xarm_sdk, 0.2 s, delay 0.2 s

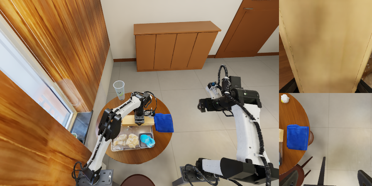R 272 -351 311, 46 2 -89, 3 -100 -1, 94. L 350 36 53, -5 4 -100, -100 -1 5, 77. Camera -100 26 871, 66 0 -75, -3 -100 -3
right.set_servo_cartesian([272.1, -351.3, 310.7, -179.3, -27.2, 1.2])
right.set_gripper_position(849)
left.set_servo_cartesian([350.3, 35.6, 53.0, 177.0, 2.1, -89.3])
left.set_gripper_position(693)

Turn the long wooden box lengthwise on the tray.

right.set_servo_cartesian([272.0, -351.3, 310.8, -179.3, -27.2, 1.1])
right.set_gripper_position(850)
left.set_servo_cartesian([316.8, 44.9, 77.2, 180.1, 0.1, -87.0])
left.set_gripper_position(600)
